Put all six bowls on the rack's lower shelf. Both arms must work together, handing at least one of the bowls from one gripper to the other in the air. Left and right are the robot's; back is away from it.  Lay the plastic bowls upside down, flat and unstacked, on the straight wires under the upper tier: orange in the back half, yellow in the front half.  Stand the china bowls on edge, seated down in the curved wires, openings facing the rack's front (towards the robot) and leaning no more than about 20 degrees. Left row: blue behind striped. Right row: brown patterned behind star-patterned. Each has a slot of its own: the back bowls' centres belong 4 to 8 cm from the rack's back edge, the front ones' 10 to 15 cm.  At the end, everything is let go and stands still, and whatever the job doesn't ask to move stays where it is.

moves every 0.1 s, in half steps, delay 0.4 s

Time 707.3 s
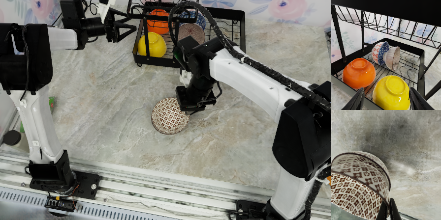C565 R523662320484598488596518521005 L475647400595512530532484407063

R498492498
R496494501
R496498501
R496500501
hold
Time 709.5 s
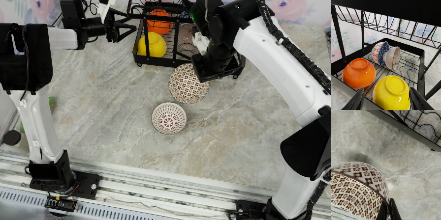C565 R538639339499598519593494536005 L475647400595512530532484407063

R561470589544490474496
R562470595546490472496
R556472590542492475496
R557466596548494474496
R556462602550492473496
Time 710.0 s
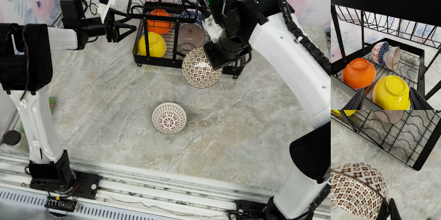C565 R547634351506592539589477541005 L475647400595512530532484407063

R550462595549494476496
R546460606553496475496
R543462614557496474496
R535462602553496479496
R536466609555496479496
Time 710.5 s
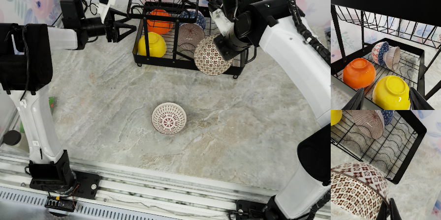C565 R556632363511583555581460543005 L475647400595512530532484407063

R535470616559498476496
R531472602553500479496
R533482610555500479496
R532492616557498478496
R532498604552502481496
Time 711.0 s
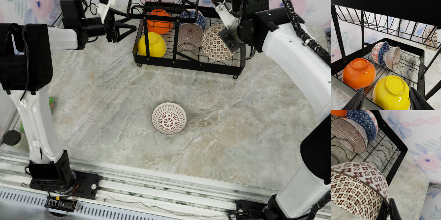C565 R560631377514568572573444539005 L475647400595512530532484407063

R531500602551502479496
R529488603556500481496
R529482603558498482496
R530484596558500482496
R530490584554500483496
